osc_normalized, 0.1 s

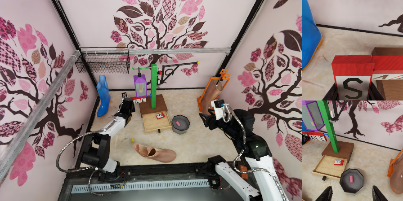R 217 -227 361, 85 35 -39, 38 -93 0, 54. L 433 241 180, 84 14 -52, 18 -98 1, 42. Camera -137 84 911, 64 -3 -77, -4 -100 0

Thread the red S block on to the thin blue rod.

[0.000, 0.000, 0.000, 0.000, 0.000, 0.000, -0.20, 0.004, -0.017, 0.001, 0.000, 0.000, 0.000, 1.00]
